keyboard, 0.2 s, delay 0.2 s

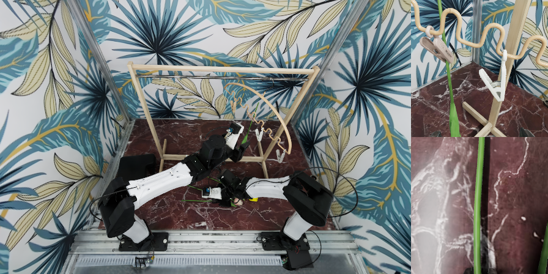R 60 865 282, -53 85 -2, -2 1 100, 11. L 158 550 421, 74 17 65, 67 -8 -74, 57. Camera 879, 2 78 62, 100 -2 0

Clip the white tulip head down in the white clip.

R> d1 s1 x6
